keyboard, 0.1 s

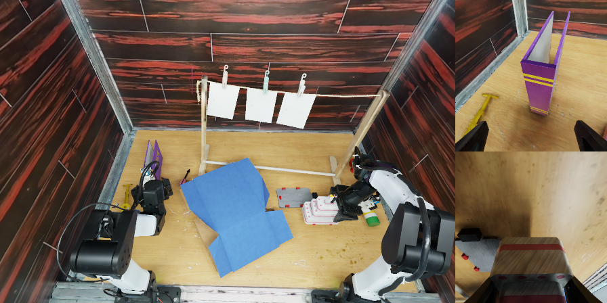R 377 797 369, -27 96 -3, -1 -4 -100, 70. L -301 806 485, -39 41 83, 92 7 39, 91. Camera 893, 0 78 63, 100 0 0

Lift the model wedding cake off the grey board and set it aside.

R> d4 f1 s12 x10
